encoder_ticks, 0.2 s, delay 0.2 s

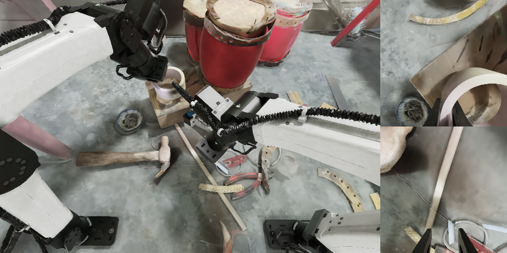R joints 47 98 68 -49 -7 0, 219 -48 74, 3 20 -98, 74 -66 -11, 33. L joints -26 113 104 -57 -4 -10, 430 113 164, 39 -11 -91, -26 -97 1, 14. Camera 55 0 562, 45 1 -89, 2 -100 -1
2578,3165,2816,1486,1972,2048,33,1751,3339,3228,1402,2002,1930,14

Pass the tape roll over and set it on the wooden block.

2611,3214,2826,1407,2048,2020,27,1750,3342,3230,1396,1998,1928,7
